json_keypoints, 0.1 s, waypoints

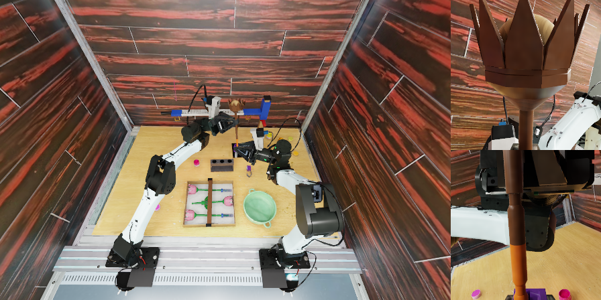R 372 -110 276, 28 96 5, 93 -26 -26, 20. L 400 -95 397, -32 -84 43, -88 43 19, 7. Camera -112 -47 859, 63 -2 -78, 0 -100 2
{"right": {"points": [338.3, -224.8, 270.6, 353.3, -104.6, 281.4, 390.3, -114.9, 271.1]}, "left": {"points": [438.7, 6.4, 344.9, 388.3, -88.9, 399.4, 412.4, -100.7, 394.2]}}

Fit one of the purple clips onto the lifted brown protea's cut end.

{"right": {"points": [327.0, -226.5, 244.1, 352.7, -109.1, 251.3, 371.0, -114.4, 245.2]}, "left": {"points": [441.4, 3.1, 334.7, 393.6, -94.4, 386.8, 411.1, -103.1, 382.7]}}
